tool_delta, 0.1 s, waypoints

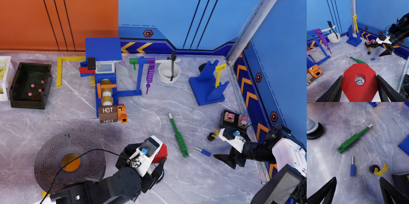R 353 758 284, -60 72 36, 44 -9 89, 81. L 83 591 194, 61 35 71, 76 -2 -65, 64. Camera 847, 12 85 51, 99 -14 0

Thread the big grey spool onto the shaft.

R525472482509490505513 L474463477510491497487
